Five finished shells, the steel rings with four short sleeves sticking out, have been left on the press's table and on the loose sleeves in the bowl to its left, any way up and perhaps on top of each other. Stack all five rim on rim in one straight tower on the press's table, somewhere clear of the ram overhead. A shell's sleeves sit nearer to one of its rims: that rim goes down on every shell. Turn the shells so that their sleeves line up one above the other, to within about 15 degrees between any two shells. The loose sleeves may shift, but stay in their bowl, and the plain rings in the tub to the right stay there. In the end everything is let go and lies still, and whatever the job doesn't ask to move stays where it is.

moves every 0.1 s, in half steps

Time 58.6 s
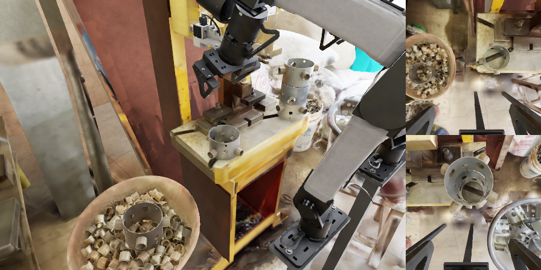C536 R597568455472590533580503560092 L505567383473589537578497563092

R497500508506508502464 L493510507499494502460
R496500514515514503464 L487522513499486502460
R491500518524524507482 L483542525499480502471
R491492518534532510500 L481554536500476500491
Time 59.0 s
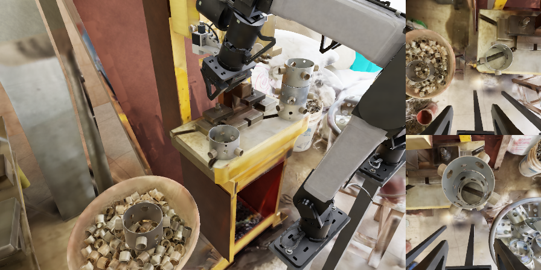C536 R595572455473589536582502557056 L505572385473590533575498566046

R489484517541538515500 L482564541498474499495
R491482518544542517500 L483566544498472499500
R493482522539538517500 L483558539498474499500
R492488519541542518500 L487560537498476499500
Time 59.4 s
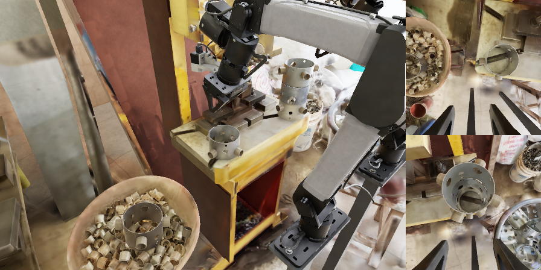C536 R593575454475582552589498546056 L504584390474593527568498573044

R490494515546546521500 L488564536498476499500
R494490513538538518500 L491546528500482500500
R498486513538538518500 L492546526500482500500
R499484516542538520500 L493546529500482500500
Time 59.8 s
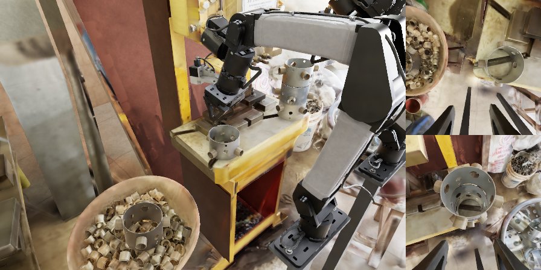C536 R590579452480573565594496534056 L504593394473594523562499578044

R497498505540536519500 L499556531498482499500
R497498501539534521500 L500562529495482497500
R500490507539536521500 L498558525496482499500
R502488508536534522500 L496552524497482501500
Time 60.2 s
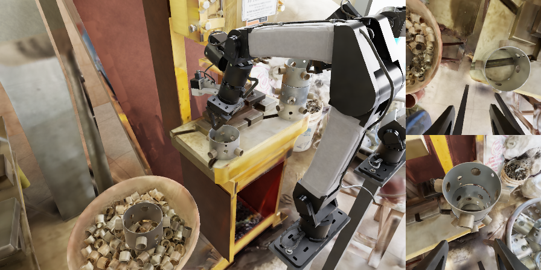C536 R587585449483564575597496525056 L506603397475595518557500582044

R504488508534532520500 L498546521497484501500
R507488507533530519500 L498542521497484501500
R507490504531526518500 L498540518497486501500
R504492505528524516500 L500540514497486501500
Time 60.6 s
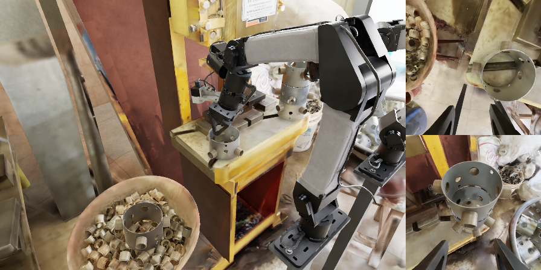C536 R586589448487556582598497518056 L506609400475596515552501585044

R502492504524520514500 L499538512497488501500
R499494502520518513500 L501534510497488501500
R499496502515514510500 L499532512496490502500
R499500502512512508500 L501530510494492501500
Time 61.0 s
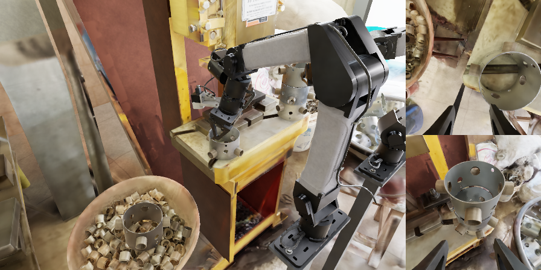C536 R584591447488551585599500514056 L506614402475596513549501587044

R502496504510510507500 L499522504496494502500
R505494503509508504500 L501518506497494501500
R507492504508506503500 L500514507500494500500
R507490504507506500500 L502514511
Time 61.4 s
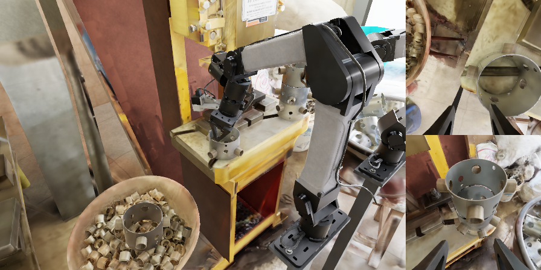C536 R583591446487550586599501514056 L506616403475596513547501588044

R508490506507506500500 L504516512501494498500
R508490506507506500500 L505516511
R508490506507506500500 L505516511501496496500
R507490504507506500500 L506514506
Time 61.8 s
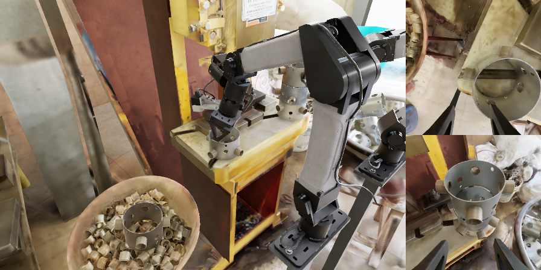C536 R584591447488549586599501513056 L506618405474596513545500589044

R505492503506506502500 L507510504
R503496502 L508508503
L508506503
L508506503
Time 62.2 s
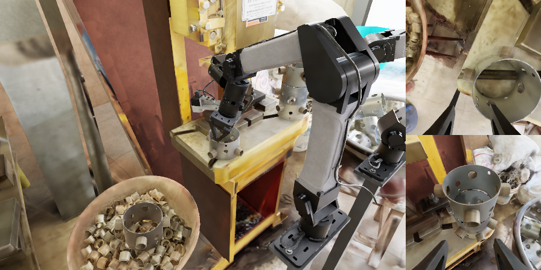C536 R584590447490547588599501511056 L506618405475596513545500589044

L508506503
L508506503
L506504502
L503502499
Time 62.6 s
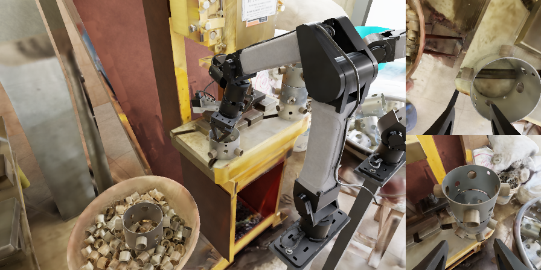C536 R584590447490547588599501510056 L507619405476596513545499589044

hold
hold
hold
R492508509498496499500 L491512499
R485516519497492498500 L480524501501498503500
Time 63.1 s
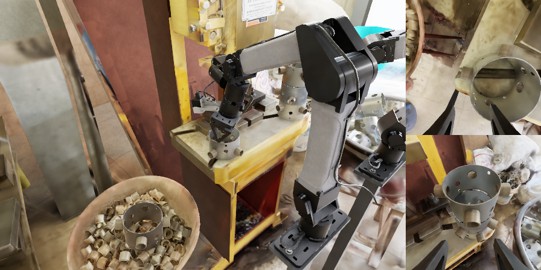C536 R584590448490546588599502510056 L507619406476596513545499589044

R482520534497492498500 L475540505
R481520543498492499500 L473550508
R482516541499492502500 L474546507
R484512535499492502500 L478538507
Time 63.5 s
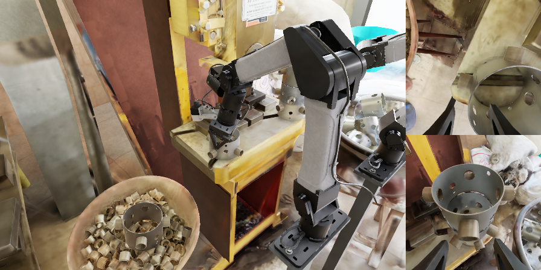C536 R584594454493547588600500509056 L506627406477597511544500590044

R486508524499494502500 L482526505502500504500
R489506519497494501500 L484520502
R491506511497494501500 L486512500
R494506506497494501500 L489508495499500502500
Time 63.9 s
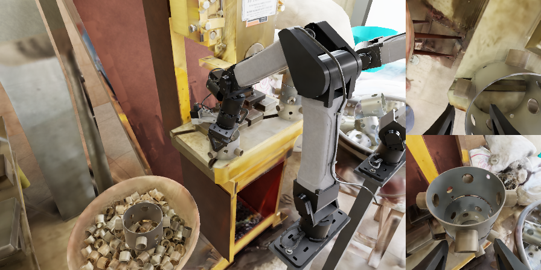C536 R585595456493546589600500507056 L505630407476596512544500590044

R492506502496494499500 L489504495
R492504502496494499500 L490504493
R492502502496494499500 L489502495
R492502502497494501500 L489502495
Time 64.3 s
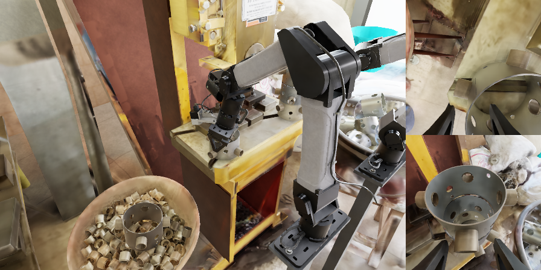C536 R584595456493546588600500508056 L505630407476596512544500590044

R492500502497494501500 L491502496
R493500500497494501500 L494500498
R494500501497494501460 L497500498499502502460
R494498501499496502460 L498500499500500500460
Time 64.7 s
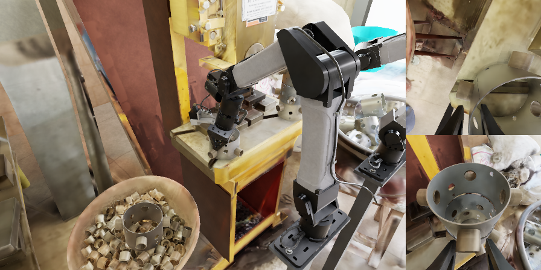C536 R584596457492548587599499510031 L504630407476596512544500590014

R501454498498498496463 L502470494498500499477
R509412494497500493475 L506440487495500497494
R504408498499500497475 L503438495498500499495
R499418504508504506475 L494440508505500503495
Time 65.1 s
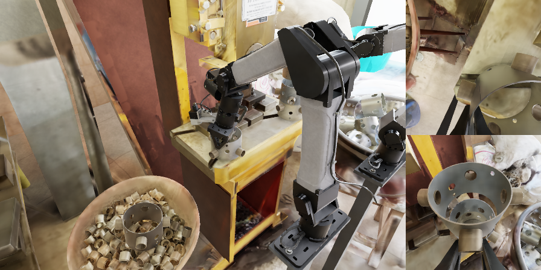C536 R583588456490550586599499513025 L505629405479597508545503589006

R504454505508504506490 L492450516510498507495
R508470503506504502490 L493454514510498507495
R505468503507504504490 L493454514510498507495
R507466504508506506490 L493454514510498507495
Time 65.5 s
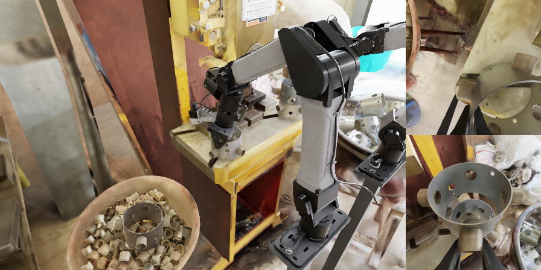C536 R583588456490552585599497514025 L505628405479597507545503589006

R506464506510506507490 L492454516510498507495
R506462506510506507490 L492454516510498507495
R504460508512508508490 L492456516510498507495
R504460508512508508490 L495464511510500507495
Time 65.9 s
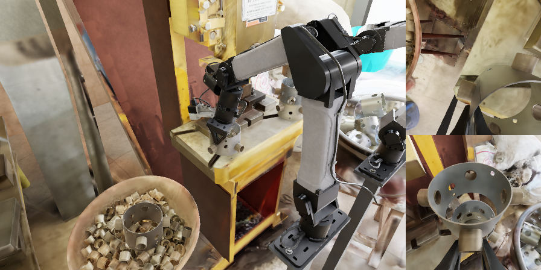C536 R582587456489551585599498513025 L504624406477597510545501589006

R510470499503506509490 L497476508508506503495
R513482492496506514490 L498490506506514499495
R518488481486504517490 L495494511504526498495
R519492472478502522490 L492492516507534497495
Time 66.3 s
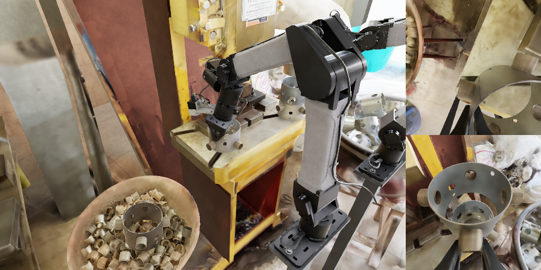C536 R584585455489553584599502512025 L503622406476596513550501587006

R516488458470500528490 L484488521509546501495
R513484448462498532490 L479486524511554502495
R498470434460492538490 L477494523511556502495
R490460424460488538490 L476500525511554502495
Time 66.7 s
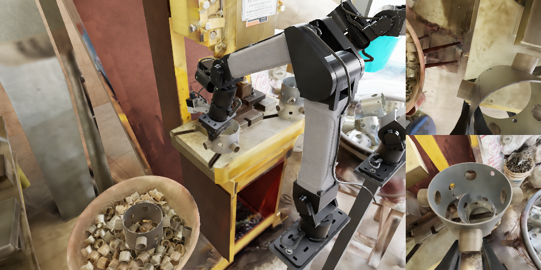C536 R585581449480563575598518512025 L500621406480596517566501575006

R487470433467488531490 L482504527511544502495
R485464432469486532490 L485512526510540499495
R480462429466484533490 L486518524508538498495
R481462435471486529490 L487522523509530497495
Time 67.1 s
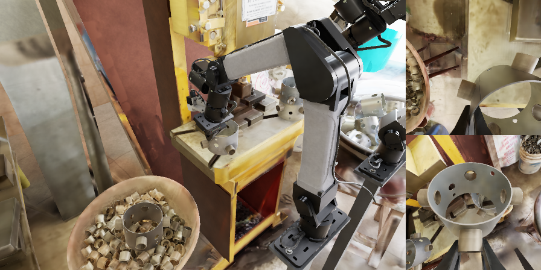C536 R583574441467568565593533513025 L498621406482596521578501563006

R479450431471484533490 L486524517504526498495
R478450425467484536490 L488528511501524498495
R483460436470486531490 L492528509499520497495
R480456429469482532490 L492528509499514497495
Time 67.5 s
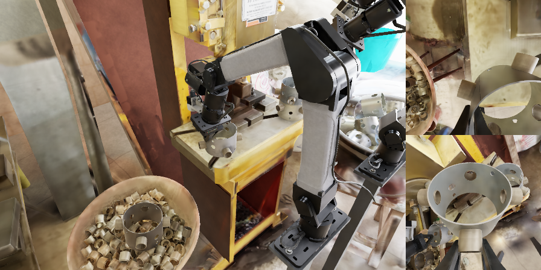C536 R581566434455570556588546514025 L496621405482596522583502556006

R480452422466480533490 L493528507499510497495
R480458432468482529490 L494528508501508496495
R471452428467478531490 L494528508501506496495
R462452427465476532490 L496528509501504496495
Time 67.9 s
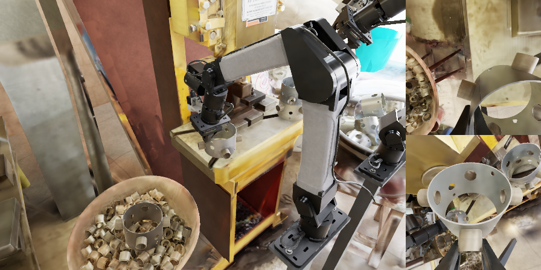C536 R579559425442569543579560512025 L496621404482596522584503554006

R464460435468478527490 L498528511502502494495
R451456436467474528490 L498528511502502494495
R441454437464472529490 L498528511502502494495
R446460445469474525490 L498524511502502494495
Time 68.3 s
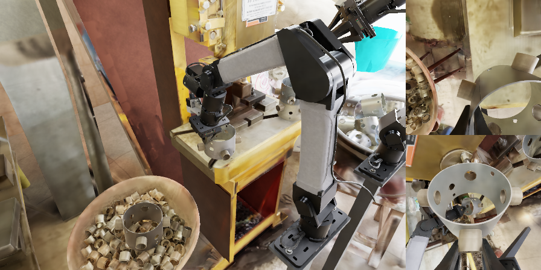C536 R575553419431567529572569510025 L495623405483596521584503554006

R439448455472474532490 L501514510
R436438467476476537490 L503506507
R429434470476476539490 L502500504
R427432473478476541490
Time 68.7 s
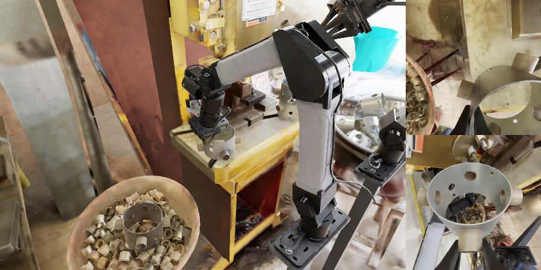C536 R569549415425563517565576506025 L495624406485596523585501553006

R427434473479474539490
R430434475480474537490
R435436476483476537490
R439438476483476537490
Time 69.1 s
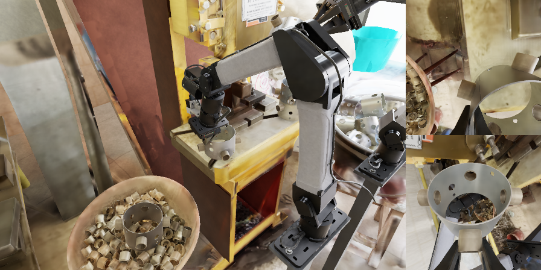C536 R562546413419558506559581502025 L495624406485596523585501553006

R445440478484476535490
R447440479485478533490
R448442480487478530490
R454442479490478529490
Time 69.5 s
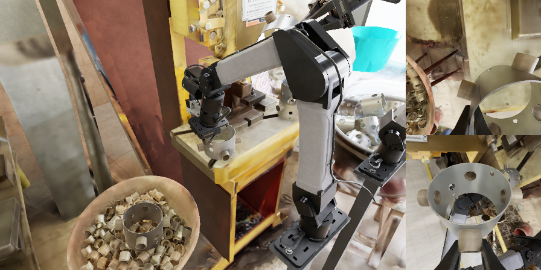C536 R557543413416554499554584498025 L495624406485596523585501553006

R461446479493480529490
R466450482492482526490
R469454485492484523490
R472460488492488519490
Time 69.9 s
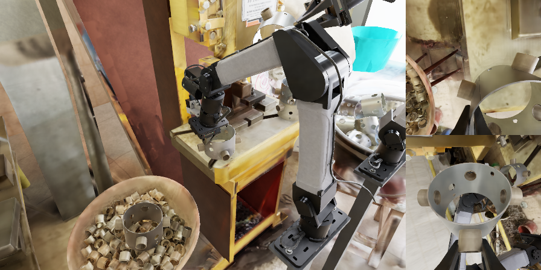C536 R555542412414552496552585496025 L495624406485596523585501553006

R474464492493490517490
R478468493494492516490
R480472494497494512490
R480472494497494512490
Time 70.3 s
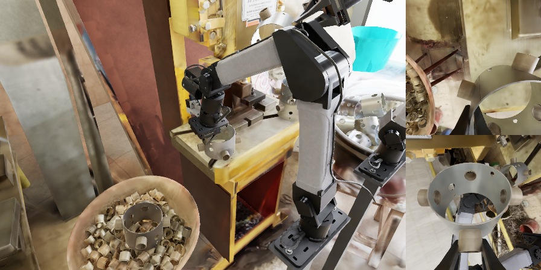C536 R554542413414552496552585494025 L495624406485596523585501553006

R481472492498494513490
R484476492498492513490
R484476492498492513490
R484476492499492512490
R484476492499492512490
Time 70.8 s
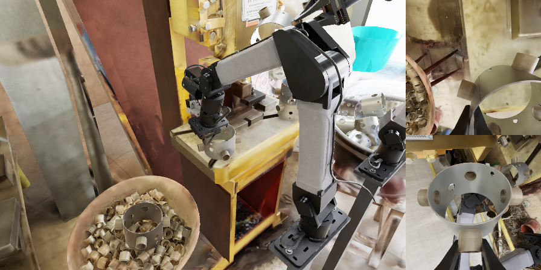C536 R554541413414552496552585493025 L495624406485596523585501553006

R484476492499492512490
R486478493499492512490
R488480492499494512490
R494484494500496507490
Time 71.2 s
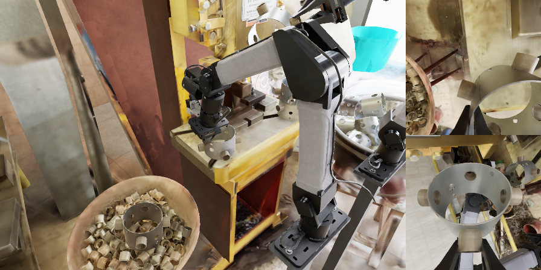C536 R552539413412548494548587494025 L495624406485596523585501553006

R498492496
hold
hold
hold
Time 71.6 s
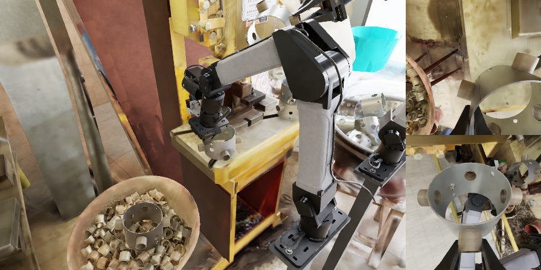C536 R552538412412547493547588495025 L495624406485596523585501553006

hold
L501510498496498502495
L503518495493496503495
L503524495492494504495
L503526495492494504495
L502522501495494504495
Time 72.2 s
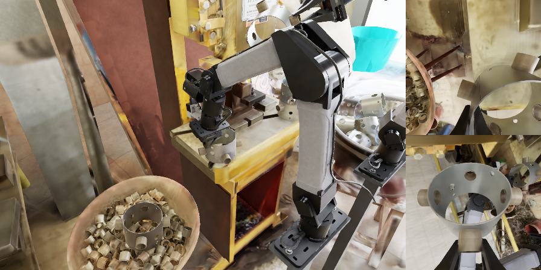C536 R552538412412547493547588495025 L496627403485597519584503555006

L498518511498496506495
L496518517501496506495
L498518518
L498516518502500504495
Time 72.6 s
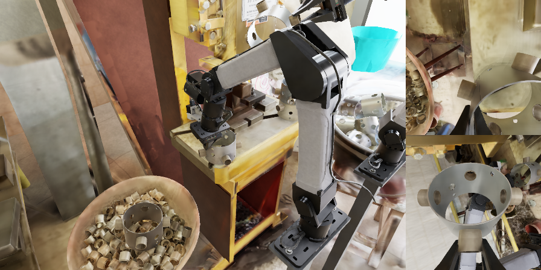C536 R552538412412547493547588495025 L496628403484597518583503556006

L499516516
L498516513
L499514512
L501512513
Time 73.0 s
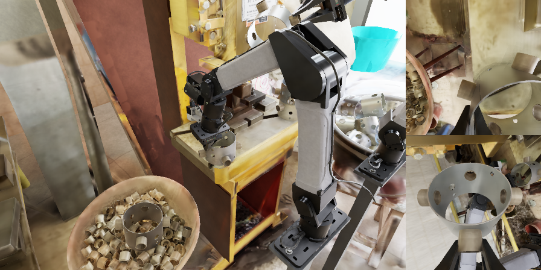C536 R552538412412547493547588495025 L496629404484597518583503556006

L498510513
L498510513
L498510513
L501508510
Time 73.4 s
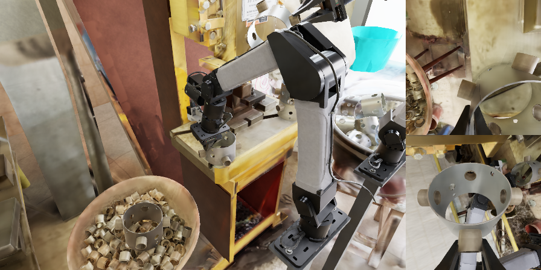C536 R552538412412547493547588494025 L496630405483597518583504555006

L500504507
hold
hold
hold
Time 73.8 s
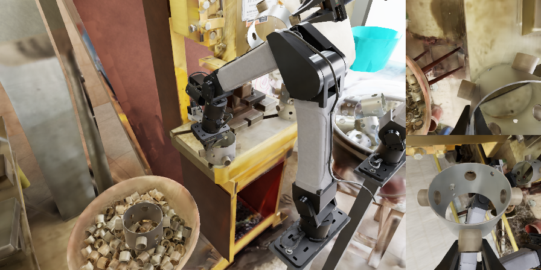C536 R552538412412547493547588494025 L496630405482597519583504556006

hold
hold
hold
L504508491495500497539
L508518484491500496539
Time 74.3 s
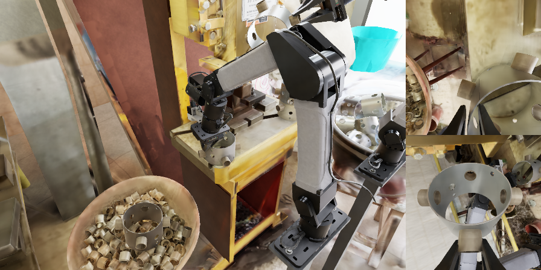C536 R552538412412547493547588494025 L495630405482597519583504556030

L511492483493500496526
L513466484496500495500
L521438487500500493500
L523412491506502494500
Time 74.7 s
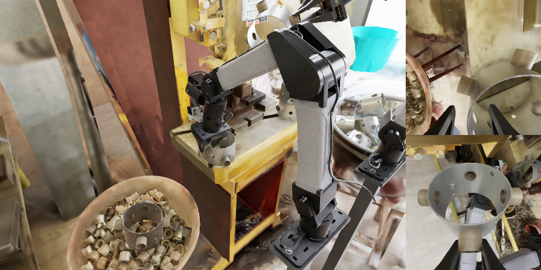C536 R552538412412547493547588494025 L496628404484597517583504556043

L527408499523500491500
L532418502539498485500
L536430507548498482500
L538440508552496479500
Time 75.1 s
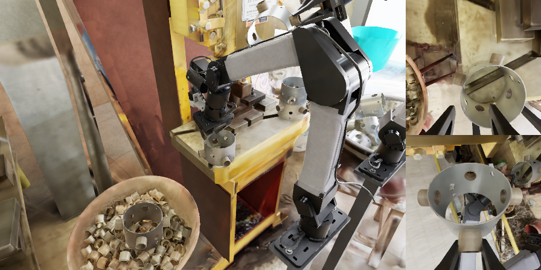C536 R552538412412547493547588494025 L500617406487593534582491556043

L538438515557498480500
L537428524560500482500
L534422525564500483500
L534418525564502483500
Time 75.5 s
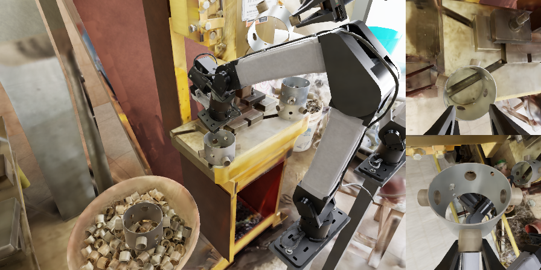C536 R552538412412547493547588494025 L505610408493582556579470554043

L536416522564502483500
L538414523566504484500
L538410518566506484500
L537406517566506484500
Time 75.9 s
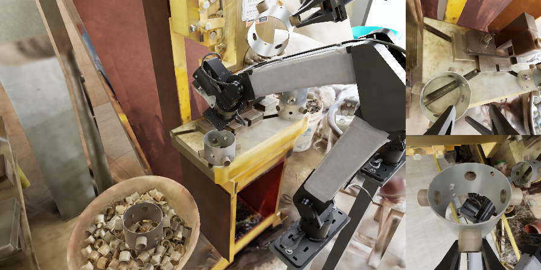C536 R552538412412547493547588494025 L510601410499564577575450544043

L534402513566506484500
L536400512567508487500
L534398506564510487500
L534394503564510490500
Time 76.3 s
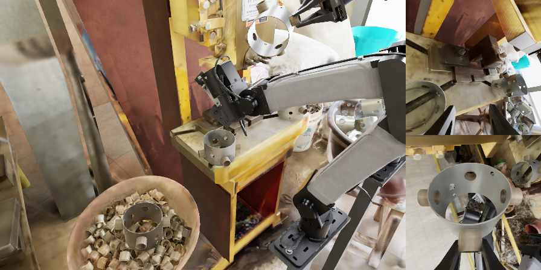C536 R552538412412547493547588494025 L514593411503544590569434530043

L534390496564512490500
L537388491563512492500
L537382484563512492500
L540378479562512493500
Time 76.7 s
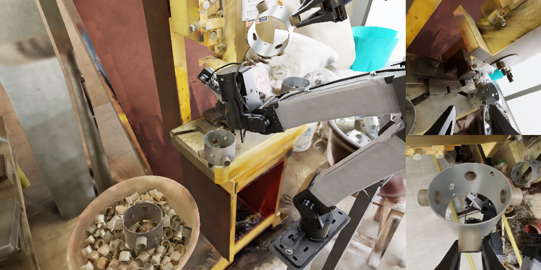C536 R552538412412547493547588494025 L519580411508514599562421506043

L547376473560514492500
L553376471560516492500
L544388474557512490500
L533402479554506488500
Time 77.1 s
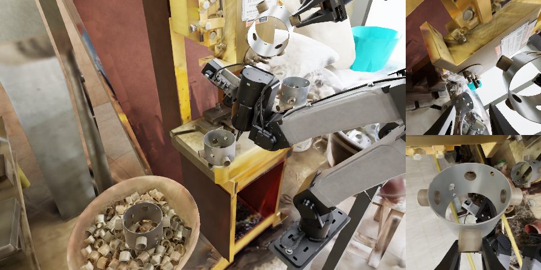C536 R552538412412547493547588494025 L524567408512487598554417483043

L527422484544506488500
L525436488535506487500
L519452489524504492500
L516468494515504496500
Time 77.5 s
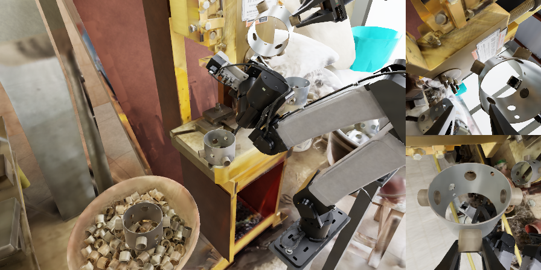C536 R552538412412547493547588494025 L529560408516473595547418468043

L505484496508500498500
L499492497
L497496498
L497496498
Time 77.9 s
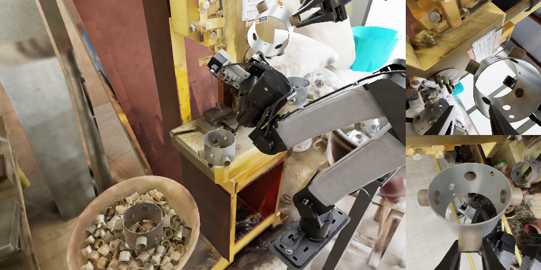C536 R552538412412547493547588494025 L529559408518471594546418467043

L495496497
L495496497
L495498497
L497498498
